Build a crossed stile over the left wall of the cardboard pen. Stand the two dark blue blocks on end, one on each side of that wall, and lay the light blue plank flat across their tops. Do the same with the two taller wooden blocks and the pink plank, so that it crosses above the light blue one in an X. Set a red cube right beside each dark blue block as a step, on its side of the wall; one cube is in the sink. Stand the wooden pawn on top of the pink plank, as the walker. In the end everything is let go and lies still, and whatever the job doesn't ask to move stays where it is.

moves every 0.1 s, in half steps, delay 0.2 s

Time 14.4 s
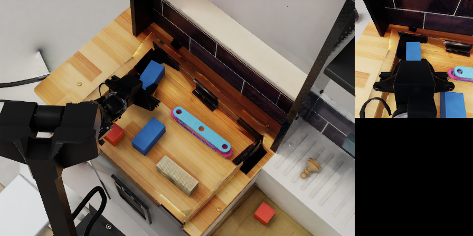C568 R487712357539565565415500552029

R485448497500496502490
R478438502498492500490
R476436505496492501490
R475448509490490502490
R472460514486484501490
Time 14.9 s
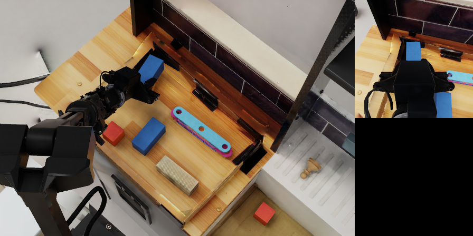C568 R487703356539568562414504550029

R474472511480482500490
R477478509475482497490
R473482509471480498490
R473490506463478497490
R467490511461474498490
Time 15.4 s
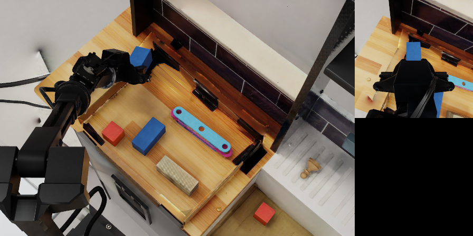C568 R482697357533580550408516534029

R466490511459472498490
R465496509454470497490
R463498510453470497490
R463500510453470497490
R463502510454468495490
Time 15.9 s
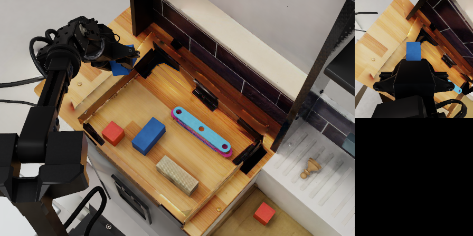C568 R476695359528593523404528503029

R465506507452468495490
R464508505452468495490
R468510504452468495490
R473510506452468495490
R472512504452468493490
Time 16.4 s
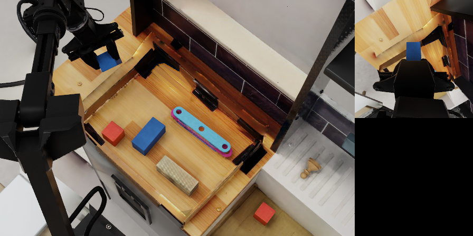C568 R470695360531594488410526465029

R474512503452470493490
R474516501454470495490
R478520500460472494490
R483522497470480494490
R485524497478484494490
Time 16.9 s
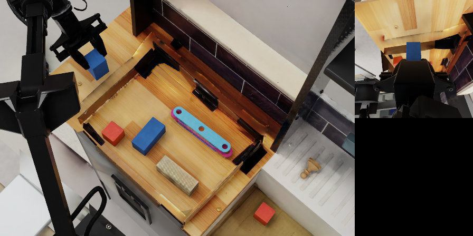C568 R464697360540582459423506436029

R491522498489492496490
R491518498
R494510499
R496504499
R496502499
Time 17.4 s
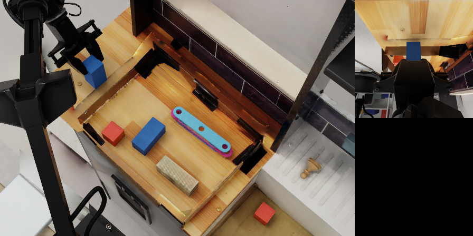C568 R463702359545575452428498430029

R496502499
R493502497
R496500499
R496500499
hold
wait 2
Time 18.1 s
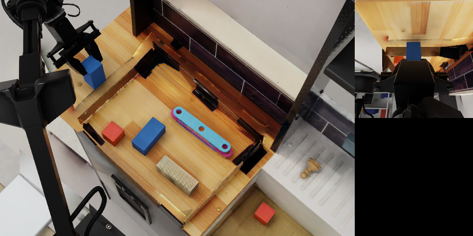C568 R462702359545575452429498430029

hold
R502506500
R502512502
R503518504502500498490
R504524501
R502518500
R502512500
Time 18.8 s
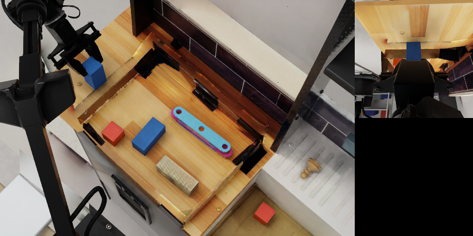C568 R462704359546575453429500430029

R502506500500500500515
R502504500500500500515
R502502500500502500511
hold
hold
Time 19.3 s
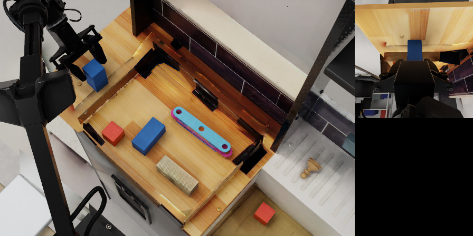C568 R463706359547575453429500430042

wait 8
R495490503
R491482506498498500500
R487470509498500502500
R483460508498506502500
R500454500500522500510
R518454490500538500510
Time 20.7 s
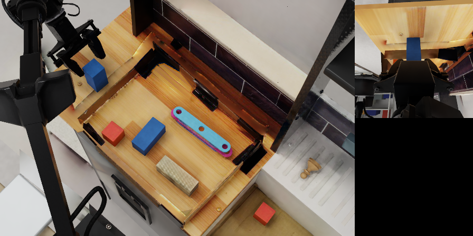C568 R462702361546575453427501431043

R529466470498552502506
R538480454496558501500
R546486444496560503500
R541494441498560502500
R541500443498562502500
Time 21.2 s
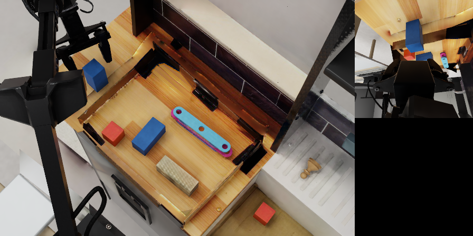C568 R465697354527573437408501462053

R546502446498562502500
R550502453498562502500
R554504456498562500500
R556506464498562500500
R555508470498562502500
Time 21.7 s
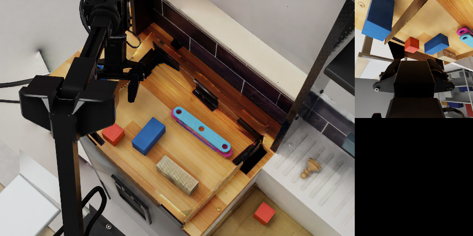C568 R476699341490571430401500514053

R552514475496556503500
R550520476496552503500
R537524482498536502500
R528524486498522500500
R513518491498510502500
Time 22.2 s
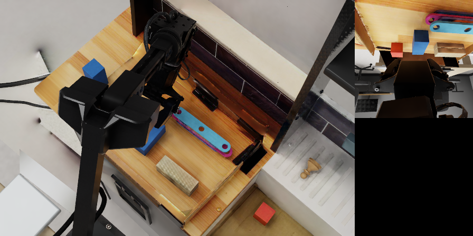C568 R488702335460570441418501557053

R505512495
R502506500
hold
hold
hold
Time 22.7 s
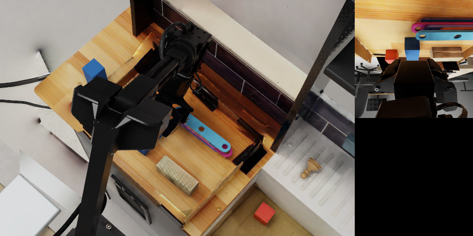C568 R491706333456569443422502563053

hold
hold
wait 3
R500506500
R500512500
R498524500500498500500
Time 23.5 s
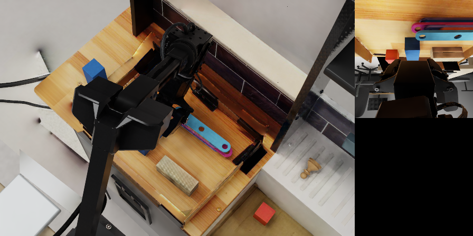C568 R491706333455569443423501563053

R498534498
R498532498
R498528498
R498518498
R498510498
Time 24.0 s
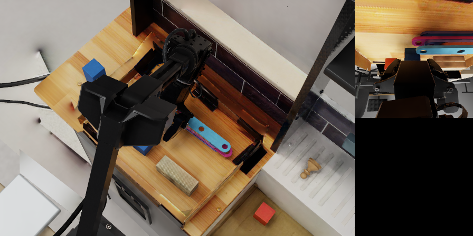C568 R491712333455569444423501563053

R498504498502498500465
R498502498502498500465
R498500498500498500479
R500498500500498500490
R498498498500498500490
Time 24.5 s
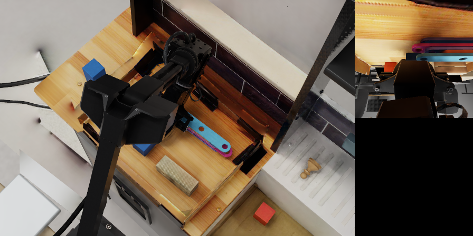C568 R491714333455569444422501563029

R498498500500498500490
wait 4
R500490500
R500480500502500498490
R501474504512500487490
R502466508520500480490
R503464514533500471490
R505464515541502463490
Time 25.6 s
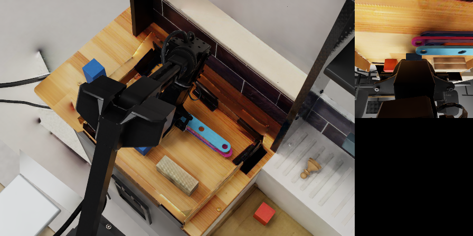C568 R491712333457573447423500563029

R504462518543502459490
R502464522545502458490
R498470529545502460490
R492474532545502460490
R489478537545502460490
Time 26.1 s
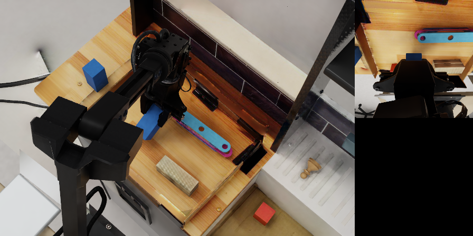C568 R492704338483596480425501566029

R485480538543500461490
R484484540545498460490
R480486541545498462490
R479494535540498465490
R478498533538498466490
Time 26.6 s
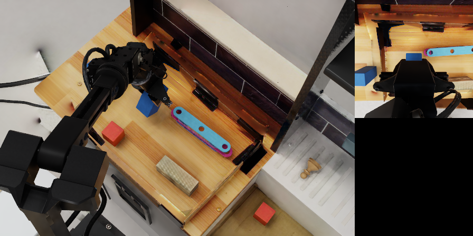C568 R492700348520596519428501570029

R479502527533496471490
R479504527529494474490
R485510517518496480490
R488518511509498486490
R493516507505500493490
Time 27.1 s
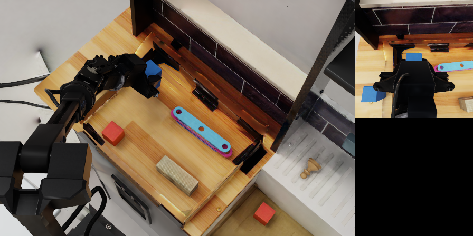C568 R489698355546575547430498571029

R495514503
R498506502
hold
hold
hold
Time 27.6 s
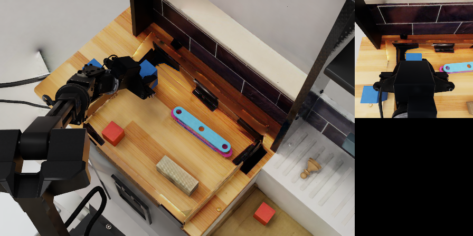C568 R488701357548572550429499570029

R500508500
R498514500
R498520498
R498524498
R498520498
R498514498
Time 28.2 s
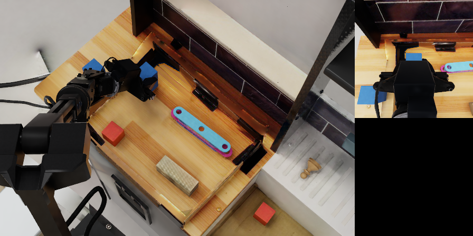C568 R488704357549571550429499570029

R498506500500498498515
R498502500500498498515
R498502498500500500510
hold
hold
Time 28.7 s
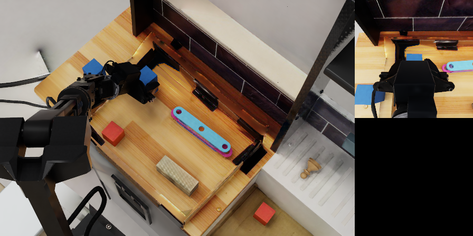C568 R488706357549571551428499570042

hold
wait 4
R498492498
R495482497502500500500
R490470492500500502500
R485462487499502504500
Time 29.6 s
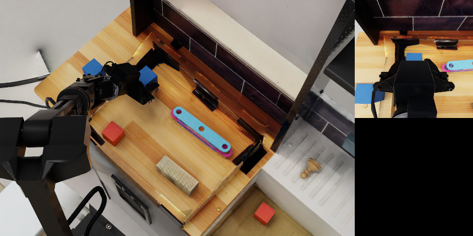C568 R487706356549571551428500569042

R485460485495502513511
R484466483486500523511
R482476473478500531506
R480488461471502537500
R478496453469504539500
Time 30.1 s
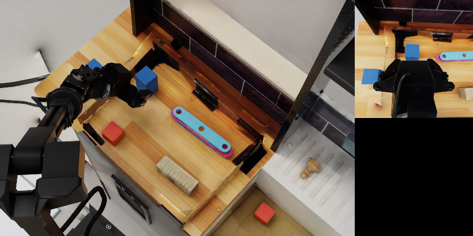C568 R482701350540582540426503567053

R477500449467502539500
R476508454467502537500
R479514459468502535500
R485518468475502526500
R491522477483504518500
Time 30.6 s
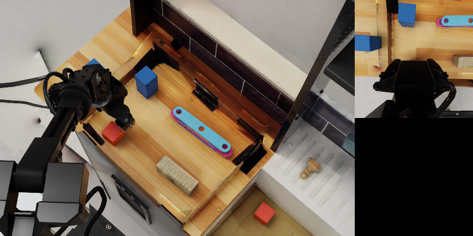C568 R475704337509599509424501565053

R496518491494502509500
R500510502
R503504504
R503502504
R503502504
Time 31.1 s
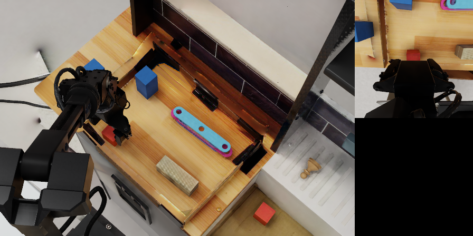C568 R473707333500600498424501565053

R501500504
R501500504
R503500504
R501500504
hold
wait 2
